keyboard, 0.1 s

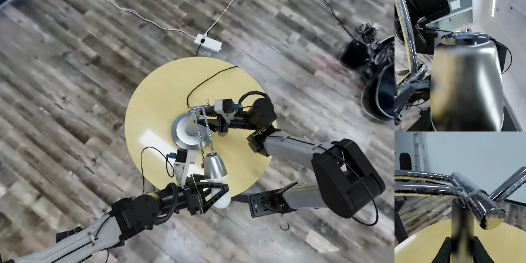R 52 591 222, -100 2 6, 6 -2 100, 27. L 103 516 16, 96 -8 27, 1 -95 -31, 56. Camera 775, 8 96 28, 100 -8 0

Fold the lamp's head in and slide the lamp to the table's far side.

R> x27 L> s1 x39
